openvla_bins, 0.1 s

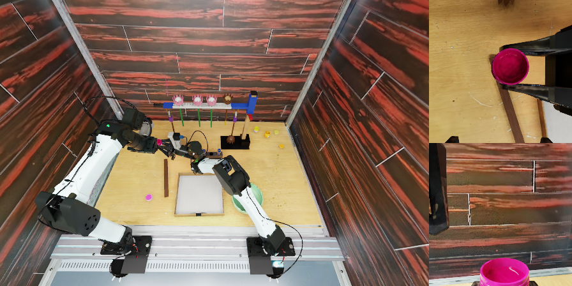R -270 6 838, -95 -29 -14, 14 -77 63, 31. L -290 21 766, 8 23 97, 99 10 -10, 55. Camera 859, 2 -63 -78

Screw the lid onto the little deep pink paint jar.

128 128 128 128 128 128 0 127 134 129 125 126 123 158
